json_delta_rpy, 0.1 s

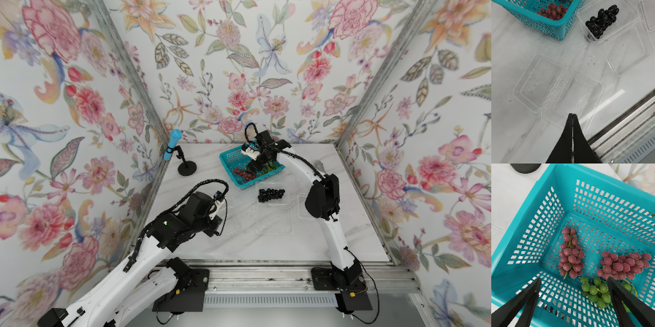R 485 21 123, 30 42 -86, 82 -57 0, 89. L 190 177 154, 45 -30 -84, -56 -83 0, 0. Camera -58 59 797, 64 0 -77, 0 -100 0

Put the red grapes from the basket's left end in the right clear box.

{"right": {"position": {"x": 2.2, "y": 4.0, "z": -10.6}, "rotation": {"roll": -0.1, "pitch": 0.1, "yaw": -0.1}, "grip": 0.95}}
